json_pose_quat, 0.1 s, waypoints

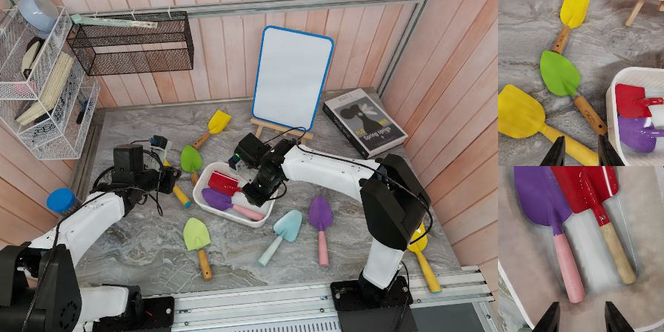R 270 -30 94, 12 23 -97, 70 -71 -8, 35. L 353 201 130, 63 -39 -67, -41 -90 14, 28. Camera -116 1 846, 55 -2 -84, -8 -100 -2
{"right": {"position": [0.270, -0.030, 0.094], "rotation": [0.083, -0.918, -0.374, -0.102], "gripper": 0.035}, "left": {"position": [0.353, 0.201, 0.130], "rotation": [0.146, 0.899, -0.166, 0.378], "gripper": 0.028}}

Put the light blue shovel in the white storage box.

{"right": {"position": [0.249, -0.043, 0.109], "rotation": [0.054, -0.977, -0.174, -0.106], "gripper": 0.036}, "left": {"position": [0.353, 0.201, 0.131], "rotation": [0.145, 0.900, -0.164, 0.376], "gripper": 0.027}}
